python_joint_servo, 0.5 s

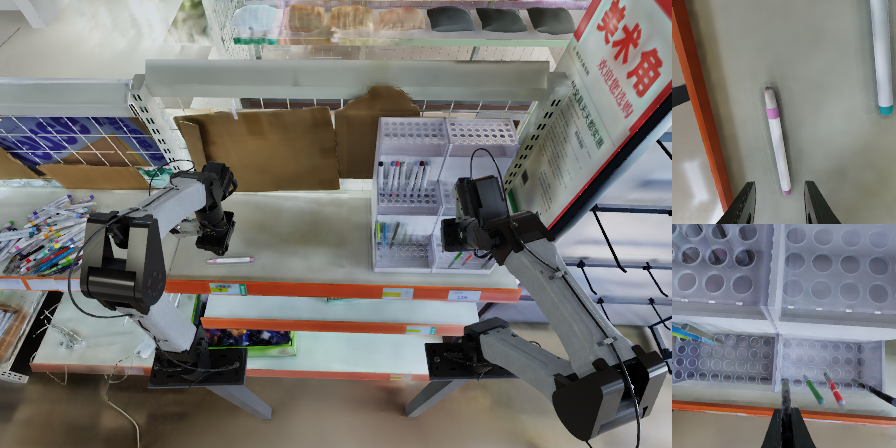R joints 16 53 50 -56 7 13, 230 -266 180, 52 2 -85, 2 -100 -1, 7. L joints -9 95 63 -59 -5 -92, 276 282 71, 0 9 -100, 99 -12 -1, 34. Camera -195 -2 888, 54 0 -84, -2 -100 -1
right.servo_j([0.279, 0.925, 0.881, -0.986, 0.125, 0.230])
right.gripper.move(0.007)
left.servo_j([-0.153, 1.651, 1.091, -1.026, -0.087, -1.605])
left.gripper.move(0.034)

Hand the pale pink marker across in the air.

right.servo_j([0.269, 0.912, 0.853, -0.975, 0.103, 0.218])
right.gripper.move(0.000)
left.gripper.move(0.035)
